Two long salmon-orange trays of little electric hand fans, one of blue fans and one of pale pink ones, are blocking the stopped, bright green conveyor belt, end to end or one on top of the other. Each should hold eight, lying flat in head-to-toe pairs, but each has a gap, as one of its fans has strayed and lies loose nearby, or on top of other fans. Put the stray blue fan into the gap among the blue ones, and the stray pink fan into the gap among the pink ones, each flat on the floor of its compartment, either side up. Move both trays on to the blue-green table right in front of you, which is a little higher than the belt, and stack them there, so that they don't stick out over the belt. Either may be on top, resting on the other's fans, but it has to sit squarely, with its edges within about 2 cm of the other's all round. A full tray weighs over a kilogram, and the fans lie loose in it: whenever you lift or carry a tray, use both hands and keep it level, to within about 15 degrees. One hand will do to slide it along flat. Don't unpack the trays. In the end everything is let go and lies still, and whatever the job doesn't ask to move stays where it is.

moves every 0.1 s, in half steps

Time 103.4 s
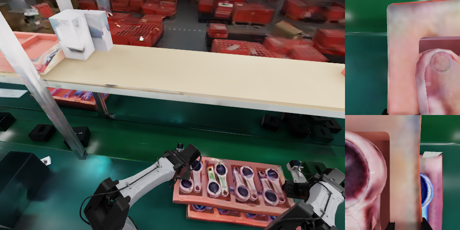C546 R637686322506591542599499489024 L517687338508593536599497488024

R552522473499496508490 L550514469500496506490
R548528475499496508490 L546522471503496508490
R545532481501496508490 L544526471503496508490
R551534479501496508490 L548526471505496508490
R541532487503496508490 L537524482505496508490
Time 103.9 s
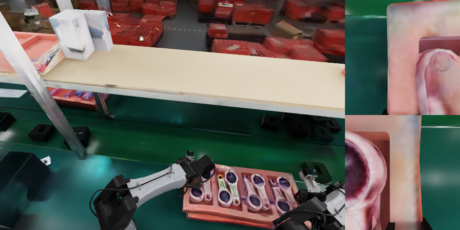C546 R647688313506591540599499489024 L527690330507594534599497488024

R522538503503496508490 L520532495505496508490
R511542513505496508490 L508536503507496508490
R507546516505498508490 L505542508507498508490
R505550516505498508490 L505544508507498508490
R503554514505498508490 L502548506507498508490
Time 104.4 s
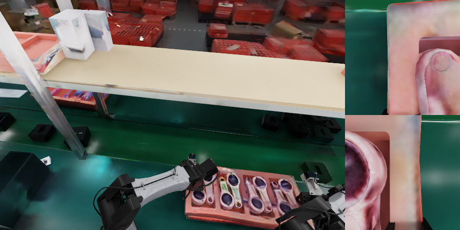C546 R649691312505591540599499489024 L528692329507594534599497488024

R503552514505498508490 L502548506507498508490
R505550514505498508490 L503548508506498506490
R505550514505498508490 L505548508506498506490
R503552514505498508490 L502548506507498508490
R501548514503498508490 L500542506505498508490
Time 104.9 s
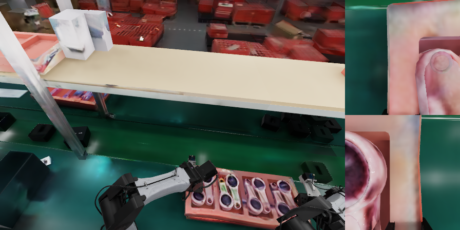C546 R649695313505591540599499489024 L529696329507594534599497488024

R501542512503498508490 L500536506507498508490
R503534512505498508490 L500530506507498508490
R501532512505498508490 L500530504507498508490
R501532512503498508490 L500530504507498508490
R501532512503498508490 L500530504507498508490
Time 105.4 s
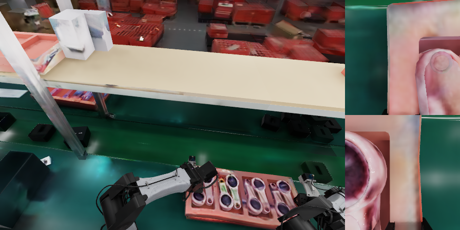C546 R650696313505591541599499489024 L529697329507593535599497488024

R499530510503498508490 L496526504505498508490
R492520507503498508490 L492516503505498508490
R490510503500500506490 L490512505502500506490
R490506501 L490514505
R490506501 L490514505500500506490
R490506501 L490514505
R490506501 L490514505
R490506501 L490514505
R492506501 L490514505
R492506501 L490512505
R492506501 L490514505
R492506499500500504514 L490514505500500506514
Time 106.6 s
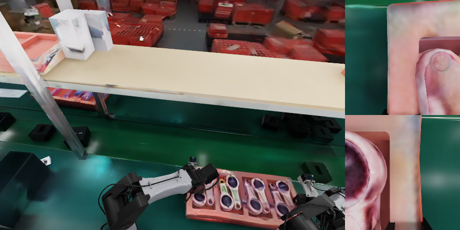C546 R650698314504591542599500490024 L530698329507593536599497489024

R494506498500500504506 L490514505500500506506
R494506498500500504505 L490514505500500506505
R492504497498504506500 L487518491495502508500
R492500495496504506500 L483520485493502511500
R492498495496504506500 L483520485493502511500
